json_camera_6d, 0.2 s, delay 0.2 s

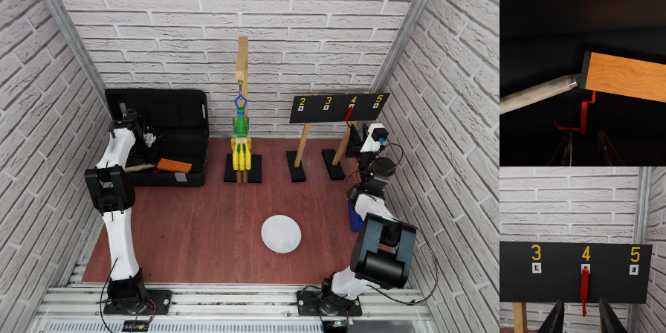R 357 -125 795, -6 -94 34, 100 -6 3, 35. L -429 -18 1042, -3 45 89, 100 7 0, 26. Camera 904, 1 -62 -79
{"right": {"position": [0.357, -0.125, 0.795], "rotation": [0.010, -0.341, -0.940, 0.998, -0.058, 0.031], "gripper": 0.035}, "left": {"position": [-0.429, -0.018, 1.042], "rotation": [0.061, -0.889, 0.455, 0.998, 0.069, 0.002], "gripper": 0.026}}

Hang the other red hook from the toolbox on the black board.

{"right": {"position": [0.273, -0.070, 0.812], "rotation": [-0.125, -0.609, -0.783, 0.988, -0.146, -0.045], "gripper": 0.036}, "left": {"position": [-0.435, 0.002, 1.058], "rotation": [0.094, -0.841, 0.533, 0.996, 0.081, -0.047], "gripper": 0.026}}
